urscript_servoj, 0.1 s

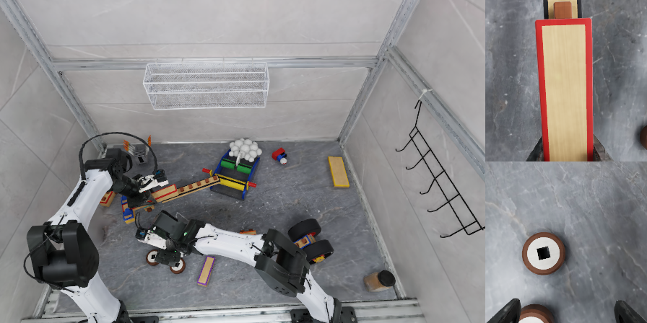R joints 65 125 100 -32 -4 -14, 226 197 73, 17 51 -84, 98 -21 7, 76. L joints 2 106 90 -66 25 71, 379 251 132, 15 -41 -90, -94 -35 1, 31. Camera -67 -30 912, 61 -4 -79, -5 -100 2
servoj([1.1312, 2.1850, 1.7384, -0.5504, -0.0634, -0.2392]) # right
rq_move(41) # right
servoj([0.0375, 1.8444, 1.5646, -1.1545, 0.4291, 1.2319]) # left
rq_move(167) # left

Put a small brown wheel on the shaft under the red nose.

servoj([1.1211, 2.2903, 1.9228, -0.7150, -0.1893, -0.3828]) # right
rq_move(38) # right
servoj([0.0338, 1.8363, 1.5711, -1.1515, 0.4209, 1.2291]) # left
rq_move(255) # left
